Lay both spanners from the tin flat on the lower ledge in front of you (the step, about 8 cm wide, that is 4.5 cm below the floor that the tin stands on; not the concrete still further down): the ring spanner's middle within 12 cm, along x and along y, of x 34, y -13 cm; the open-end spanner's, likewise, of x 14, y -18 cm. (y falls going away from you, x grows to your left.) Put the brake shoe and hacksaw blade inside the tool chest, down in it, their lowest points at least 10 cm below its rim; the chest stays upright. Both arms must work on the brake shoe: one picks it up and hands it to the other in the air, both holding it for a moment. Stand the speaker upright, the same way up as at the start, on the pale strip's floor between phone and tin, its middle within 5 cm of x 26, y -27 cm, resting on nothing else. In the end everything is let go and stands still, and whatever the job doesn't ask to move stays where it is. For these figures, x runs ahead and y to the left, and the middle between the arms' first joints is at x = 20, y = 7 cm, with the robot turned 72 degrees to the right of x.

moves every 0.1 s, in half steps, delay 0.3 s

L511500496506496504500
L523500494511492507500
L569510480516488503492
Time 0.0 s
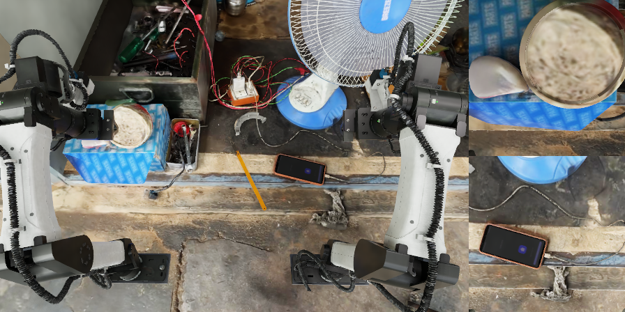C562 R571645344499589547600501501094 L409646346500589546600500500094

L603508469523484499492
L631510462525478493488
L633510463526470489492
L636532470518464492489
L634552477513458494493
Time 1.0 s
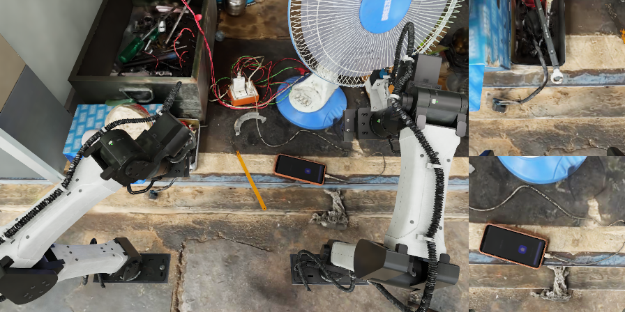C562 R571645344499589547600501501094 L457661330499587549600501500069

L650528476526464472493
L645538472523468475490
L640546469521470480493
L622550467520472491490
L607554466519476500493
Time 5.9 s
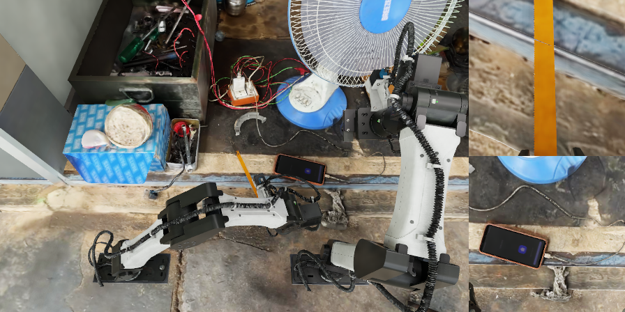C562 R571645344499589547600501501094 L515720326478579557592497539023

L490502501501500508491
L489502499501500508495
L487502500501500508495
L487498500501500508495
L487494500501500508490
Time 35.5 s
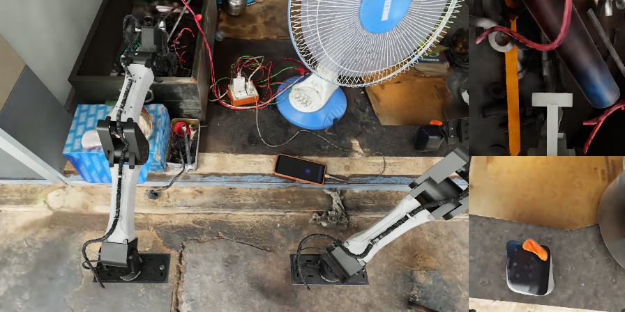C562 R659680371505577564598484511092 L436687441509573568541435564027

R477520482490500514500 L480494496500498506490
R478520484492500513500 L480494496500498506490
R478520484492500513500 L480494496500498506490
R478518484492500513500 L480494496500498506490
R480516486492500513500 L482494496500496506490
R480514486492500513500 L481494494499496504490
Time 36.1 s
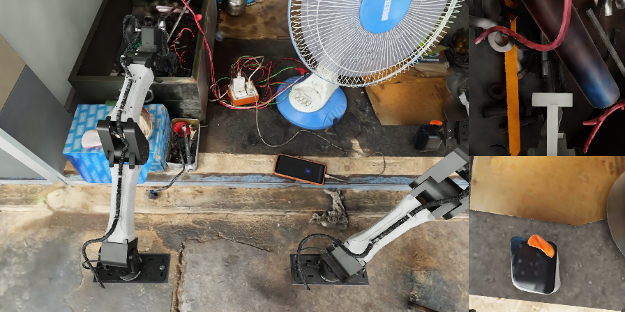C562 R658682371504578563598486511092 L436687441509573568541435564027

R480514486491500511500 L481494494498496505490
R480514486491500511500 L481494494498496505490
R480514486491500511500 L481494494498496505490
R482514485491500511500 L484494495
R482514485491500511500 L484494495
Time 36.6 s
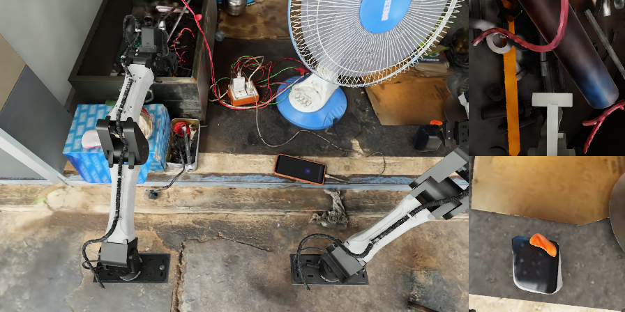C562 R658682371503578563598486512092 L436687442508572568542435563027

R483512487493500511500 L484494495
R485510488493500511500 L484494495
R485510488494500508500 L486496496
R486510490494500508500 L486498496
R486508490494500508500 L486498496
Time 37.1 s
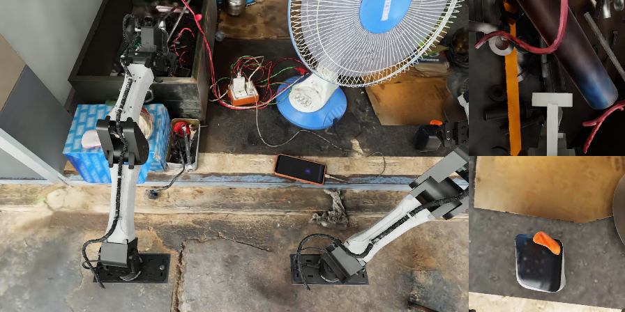C562 R657683370502578562599488512092 L435686441508573568542436564027

R486508490494500508500 L486498496
R486508490494500508500 L486498496
R486508490494500508500 L486498496
R488508489494500508500 L486498496
R489508491496500508500 L486498496
R492504494 L486498496
R493504498 L486498496
R493504498 L486498496
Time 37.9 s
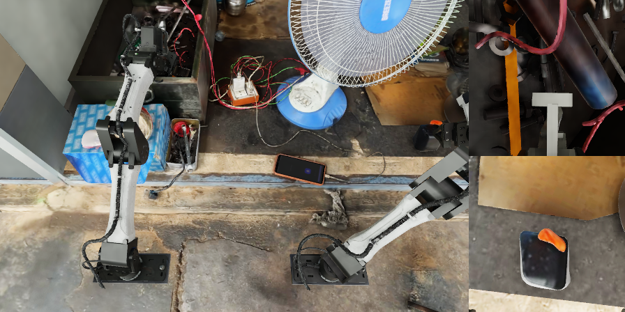C562 R656683369501579561599490512092 L435686441507573568543436564027

R494504496 L486498496
R494504496 L486498496
R494504496 L486498496
R493504498 L487498498
R495504498 L490498497
R495504498 L491500499
R495504498 L493510498
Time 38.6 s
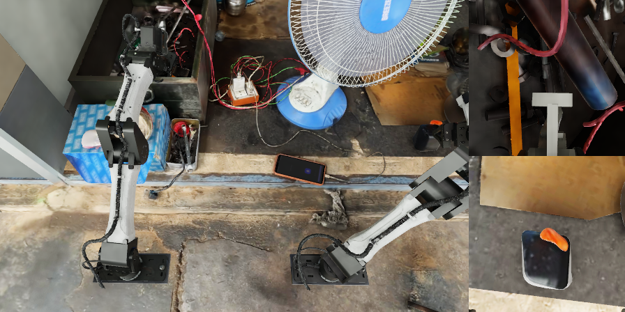C562 R656683369500579561599491512092 L435686441507573568542436564027

R495502498 L491510499
R495504498 L493510498
R495504498 L493510498
R495504498 L493512498
R495504498 L493512498
R495504498 L493512498496498501540
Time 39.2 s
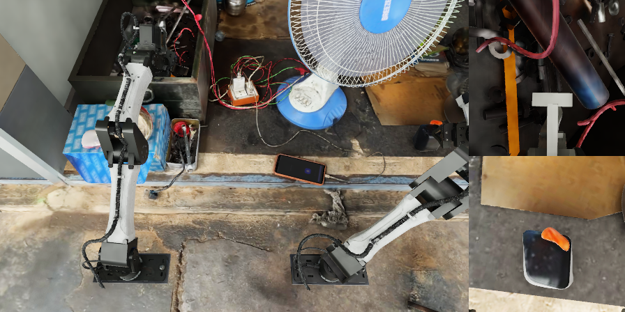C562 R656684369500579561599491512092 L435684441507572569542435563027

R497504497 L491512499496498501540
R497502497 L493512498496498501540
L493514498496498501529
L492518496496498501525
L492518496496498501512
L492516496
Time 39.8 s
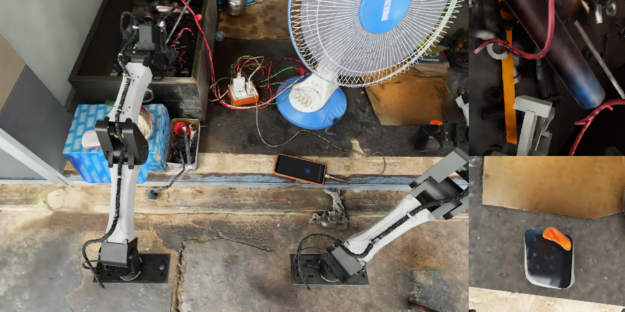C562 R655684369499580561599492512092 L435683441507572569542435563075

L496496499
L496488501
L496456493506500500500
L497422484508500499500
L497384484518500498500
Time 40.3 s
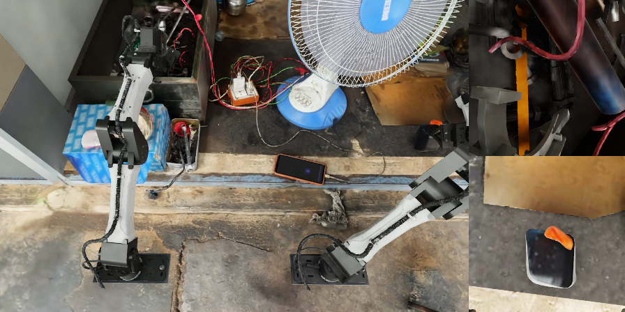C562 R655684369499580560599492512092 L434687441506574567542437565093

L496350482527500499500
L495318461531500498492
L494306445534500499492
L499326422528500507484
L505350410525502517484
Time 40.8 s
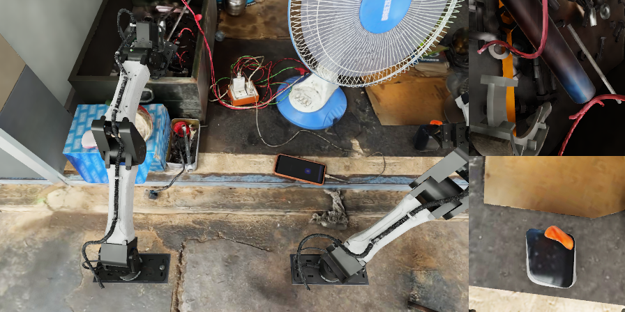C562 R655684369499580560599492512092 L434677439506570571542433562092

L521410381506510530484
L537458361488518538484
L564492347479530550484
L574512339476536559486
L571530332471538565490
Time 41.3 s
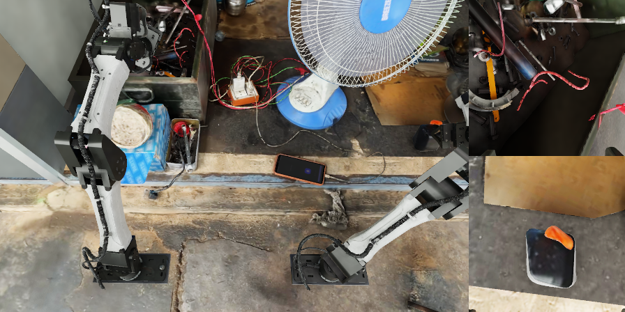C562 R655684369499580560599492512092 L433646422503560580548429551066

L563532333473538569495
L547548340471536565495
L534564345471534563500
L516592355468530555492
L507606366468528549494
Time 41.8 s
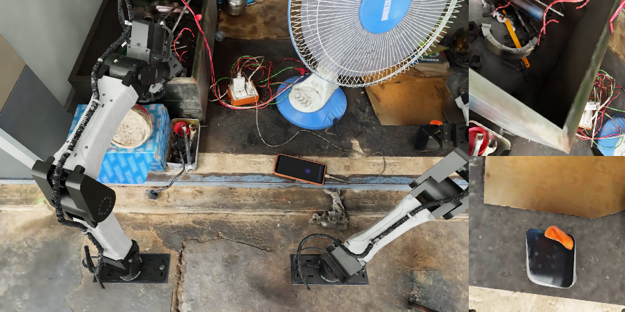C562 R655684369499580560599492512092 L450644393502567574579453540047

L517622389470532529490
L533626406472536510493
L526628434476530504494
L522622459481524500500
L512614492489514499500
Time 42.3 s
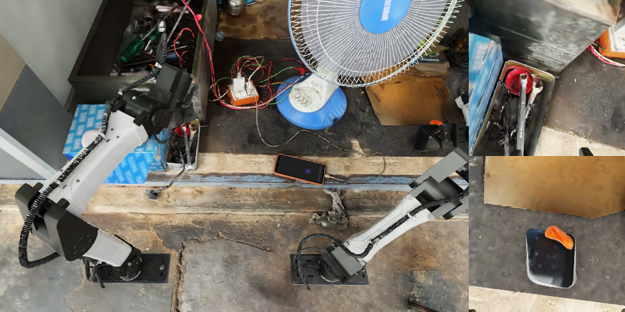C562 R655684369499580560599492512092 L456661367498578562595482525034

L503608516493508498500
L500578525499502498500
L499562528502500499500
L496548508498498505500
L492542490492498509500
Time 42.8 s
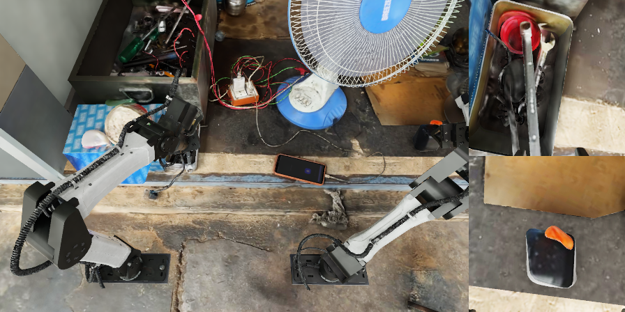C562 R655684369499580560599492512092 L457683361502585553598487517031

L489538487489498510500
L488536485489498510500
L488536485488498508500
L490536484488498508500
L490536484488498508500
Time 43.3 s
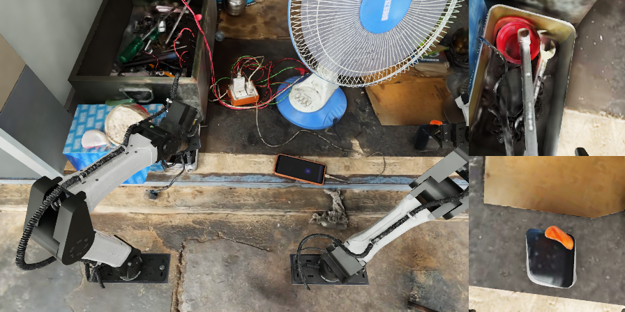C562 R655684369499580560599492512092 L457686364502583556598486517031

L490536484488498508500
L490536484488498508500
L490536484488498508500
L490534484490498508500
L492524488492498507500
L493512492495498504500
L494506494
L496504493
L496504493
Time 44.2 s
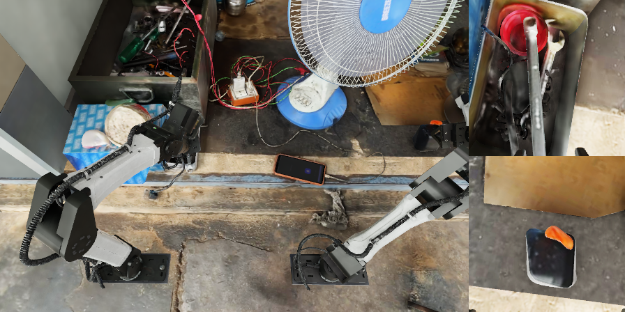C562 R655684369499580560599492512092 L456690363499585553598490518031

L496504493
L496504493
L497504492
L497504492
L496504493
L496504495
L496504495
L496516501
L496526508
L491542518489496506500
L489550529486492507500
L488550538487490506500
L491536543491490505500
L497520539496492501500
L495520534494494502500
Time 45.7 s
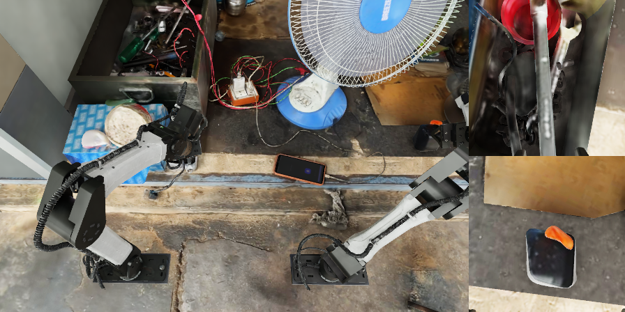C562 R655684369499580560599492512092 L454699363494589545598496520031

L494514525496494501500
L494512519
L495502510
L497498503
L497498503
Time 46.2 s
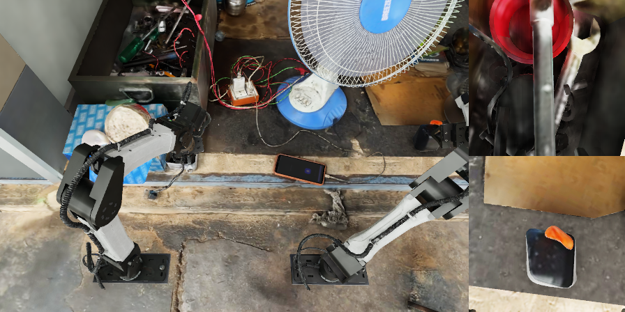C562 R655684369499580560599492512092 L454706368490591540597500523031

L497498503
L495498504500498500492
L497498503500498500492
L497498503500498500484
L497498503500498500485
L497498503500498500488
L498498505499498498491
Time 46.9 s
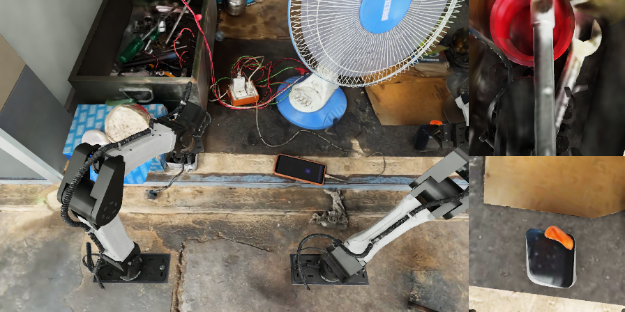C562 R655684369499580560599492512092 L454706369490591540597500523021

L499498504499498498495
L499498504499498498495
L499498504499498498495
L499498504
L499498504
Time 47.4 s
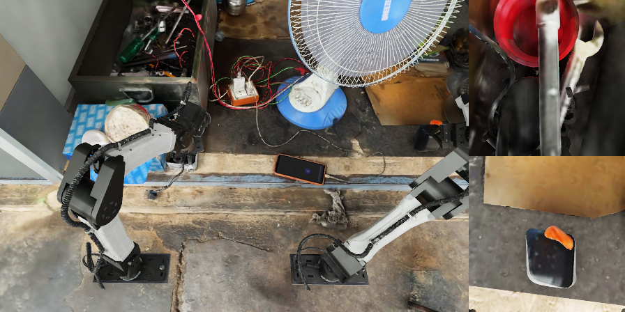C562 R655684369499580560599492512092 L454706369490591540597501524012

L499498504
L499498504
L499498503
hold
hold
hold
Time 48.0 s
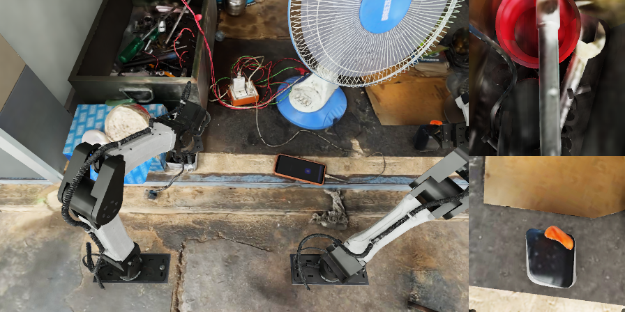C562 R655684369499580560599492512092 L453706369490591540597500524012

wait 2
L501472497503500503490
L498444494504498507490
L500410487505498509490
L499382479506496511490
L501370466505504513490
L505364454501514515490
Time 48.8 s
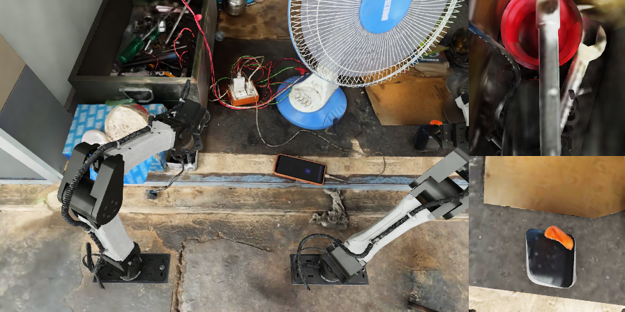C562 R655684369499580560599492512092 L453704369489591539597501525012

L527394436493534504490
L545428421483550493490
L556476422484570491490
L567504431488584489490
L568514434495594491490
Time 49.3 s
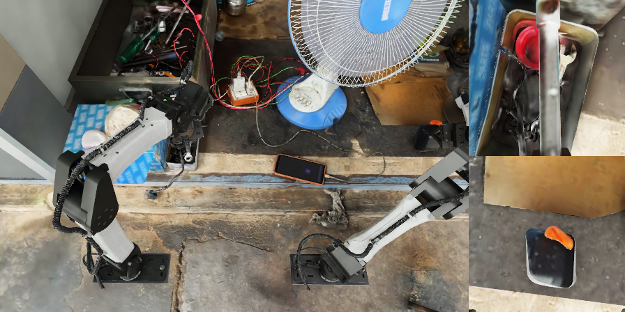C562 R655684369499580560599492512092 L456685368488591541598503521012

L570512438499598490490
L572506446508598487490
L573502448516600484490
L574510445523600481490
L577514446529600480490
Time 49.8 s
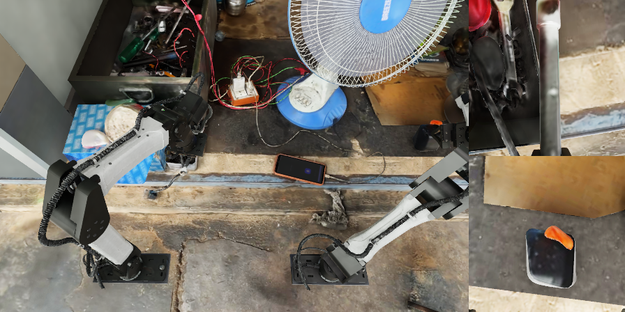C562 R655684369499580560599492512092 L463690356506595529597501476012

L578518450534598476490
L580518456540598474490
L581518458543598471490
L583514459546598467490
L582530455540598467490
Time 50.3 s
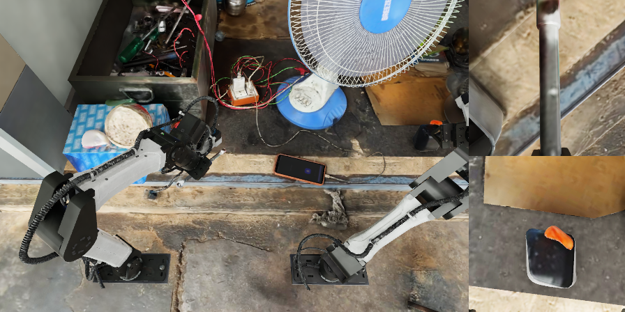C562 R655684369499580560599492512092 L470699345525594524572499431012

L579544452536598469490
L572548452528588471490
L563554451521580476490
L550554453511562482490
L536554456502548487490
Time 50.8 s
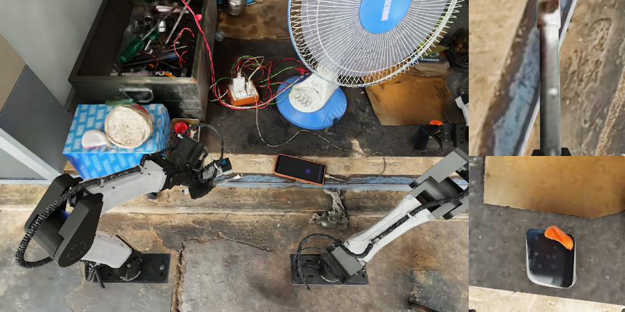C562 R655684369499580560599492512092 L477711336546587518529504404012

L525548462497534491490
L516544461492524494490
L514532466492518494490
L511524471492514494490
L505516477493508498490
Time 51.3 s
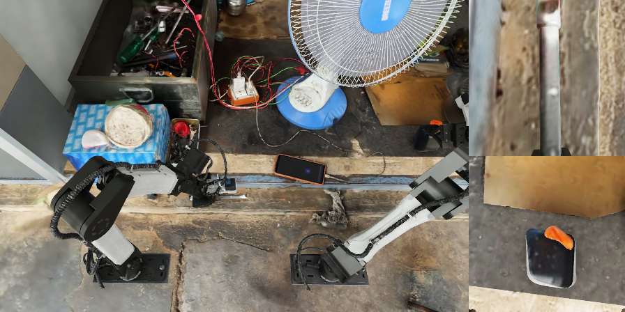C562 R655684369499580560599492512092 L480725331550587505504503400012

L495520480492504507490
L493522479492502507490
L492522477492504507490
L492514477494504506490
L495506480497504503490
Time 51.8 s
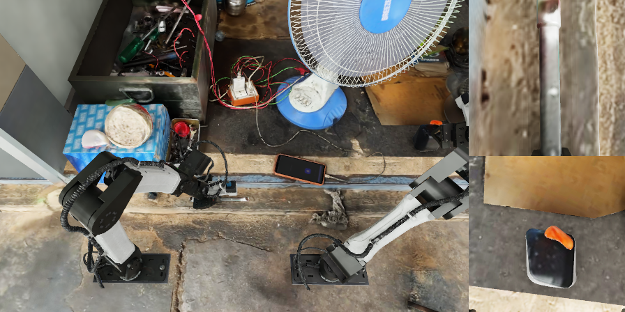C562 R655684369499580560599492512092 L481728330550587502502502400012

L495506480497504503490
L495508480497504503490
L495508480497504503490
L495508480497504503490
L495508480497504503490
L495508480497504503490
L494506481497504503490
L494506481497504503490
L494508481497502503490
L494506483
L494506483
L494508481497504503490
L494508481497504503490
L498502494499500503490
L502498506502498499490
L501498504502498499509
L501498504
L501498504502500499514
L501498504
L503498501500500500496
L502498499497500499490
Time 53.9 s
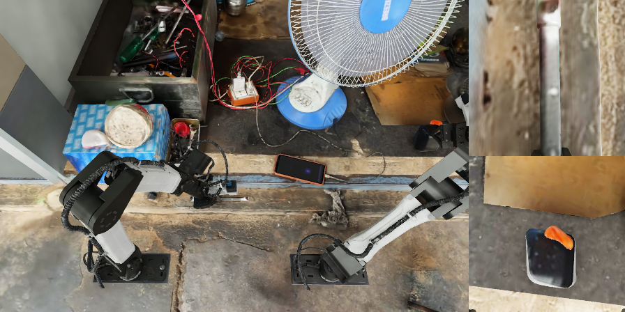C562 R655684369499580560599492512093 L481728331550587503502502400014

hold
L502496499
L503496497
L503496497
L503496497499500498507
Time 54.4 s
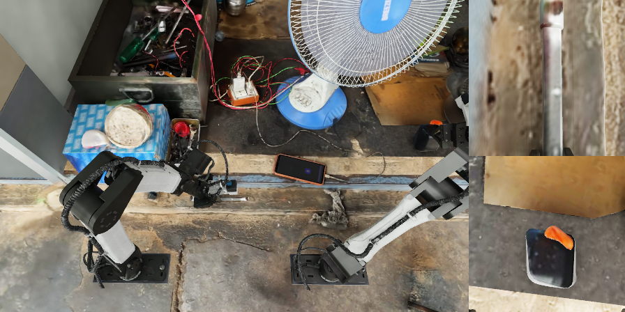C562 R655684369499580560599492512093 L481728331550587503502503400014

L504496499499500498507
L503496497497500499521
L501496497497500499517
L501496496497500499509
L502496495
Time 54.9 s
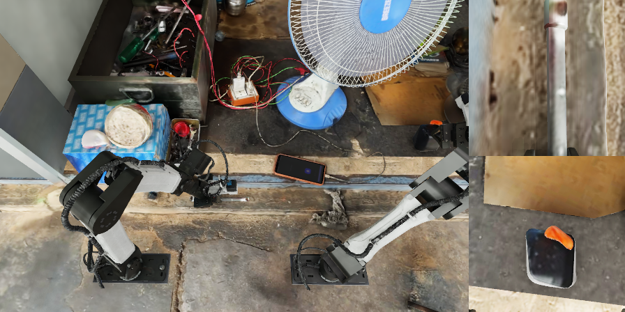C562 R655684369499580560599492512093 L481727332550587504502503400024

L502496495
L501498496
L503480497501500496500
L504464501506500492500
L511432509514500487500
L517402519523500481500
L502380537525484485500
L483376550518466492500
L461380553504446499500
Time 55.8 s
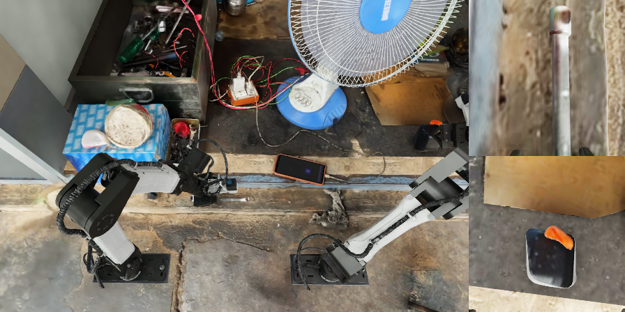C562 R655684369499580560599492512093 L482724333552585507503507400036

L447378556494430502500
L435384552486418503500
L428392542480414503500
L424418543477410501500
L424438543478408499500
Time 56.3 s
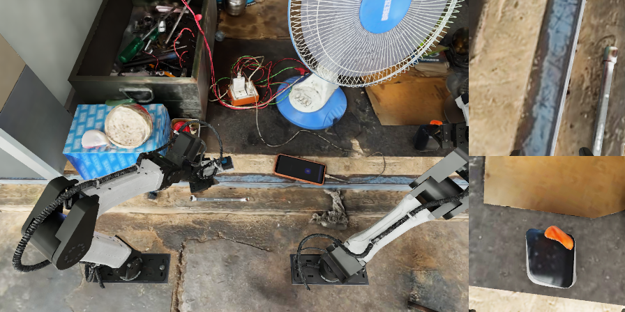C562 R655684369499580560599492512093 L478703342549583527526516405036

L435452564492408488492
L449454587506408479492
L449480587512408479484
L446500584514406478484
L449498587519412476485
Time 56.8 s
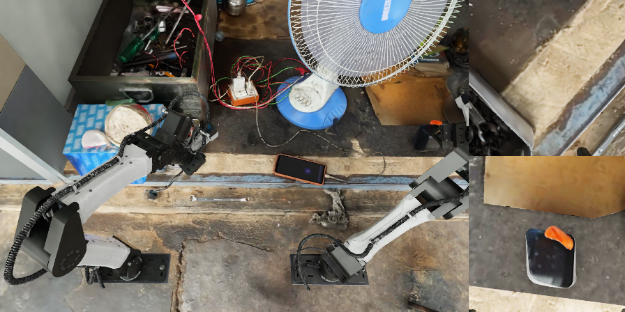C562 R655684369499580560599492512093 L466691352530587540571507430032

L450492589525416475490
L457496584526432476494
L463502578526448478500
L486508558520476478500
L510508541514498478500
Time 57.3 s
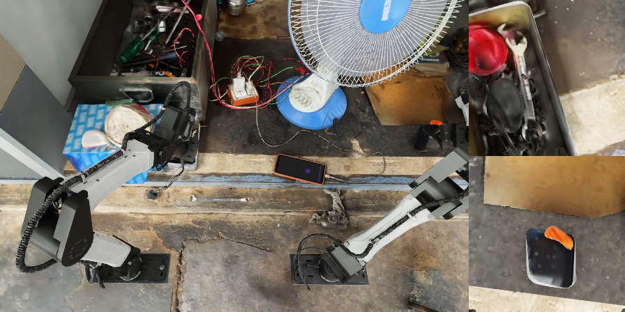C562 R655684369499580560599492512093 L457693364512584554597503474005

L514502523510504486500
L512500511506502492500
L508496506505500496500
L507494508505500496500
L509496508504500494500
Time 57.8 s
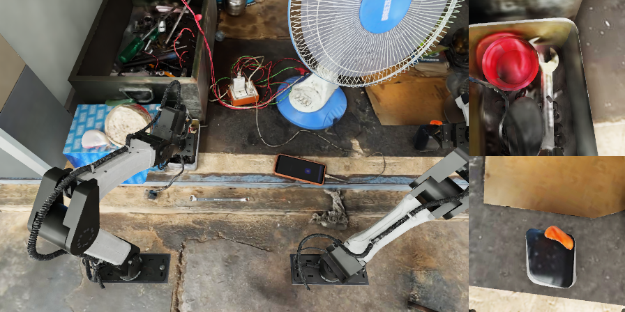C562 R655684369499580560599492512093 L453698369509581558599498488003

L507494508504500494500
L507496508504500494500
L507494508504500494500
L509494508504500494500
L509494508504500494500
L509494508504500494500
L507494508504500494500
L509494508504500494500
L509494508505500496500
L509494508505500496500
L505496509505500496500
L501502515501500502500
L498510520496498508500
L503518541496498506500
L510512560499498503500
L509512564501498502500
L505516558499498503500
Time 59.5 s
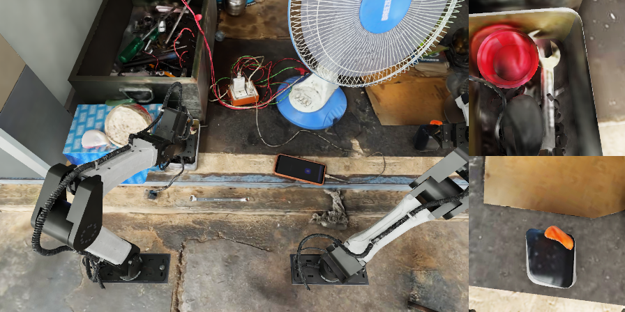C562 R655684369499580560599492512093 L453701370508583555599498488003

L502516544499498503500
L503516533498500501500
L501510523
L500504519502500499500
L499500515
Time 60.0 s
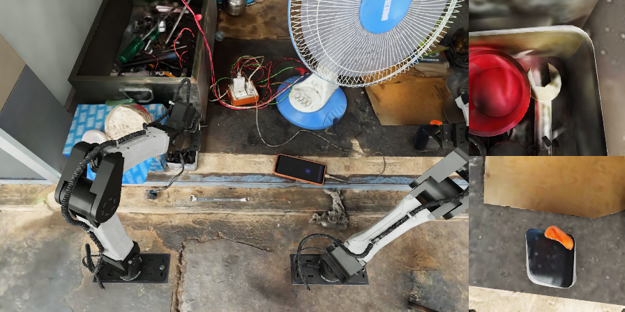C562 R655684369499580560599492512093 L455708377505586551599500489003

L498496513
L498496513502500499522
L498496513502500499522
L498496513502500499513
L498496513
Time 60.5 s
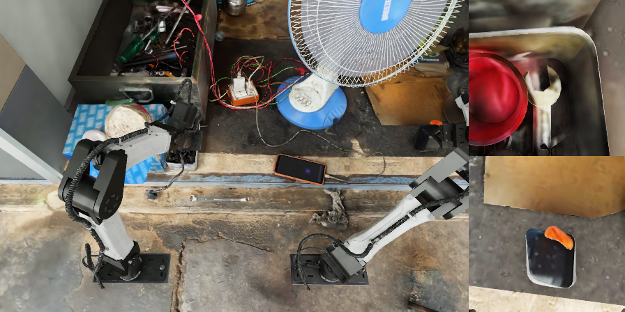C562 R655684369499580560599492512093 L456709378505586550599500489007

L498496513
L498496513
L498504513
L499510515501500502500
L501518515499500503500
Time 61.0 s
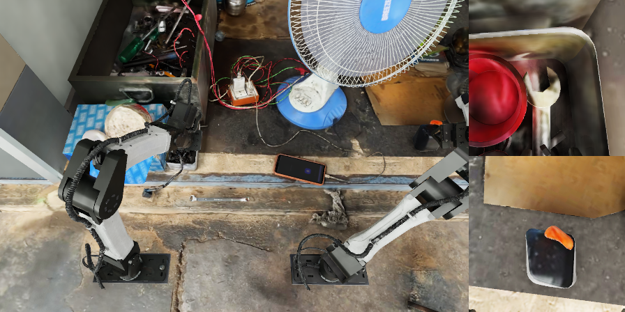C562 R655684369499580560599492512093 L456709378505586550599500489024

L501522516497500503500
L502524512
L501528504494500502500
L502526495
L502522493
